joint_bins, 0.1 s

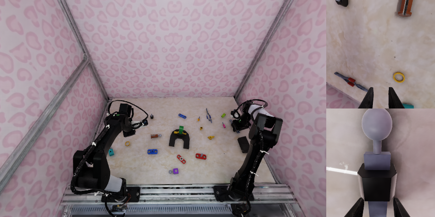R joints -22 127 99 -61 0 -33, 394 -465 18, 0 0 -100, 18 -98 0, 39. L joints -6 83 65 -51 0 69, 328 270 137, 35 -4 -93, -90 -27 -33, 22. Camera -133 67 872, 66 0 -75, -1 -100 -1

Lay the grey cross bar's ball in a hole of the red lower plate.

128 127 129 126 128 128 0 128 128 128 128 128 128 61
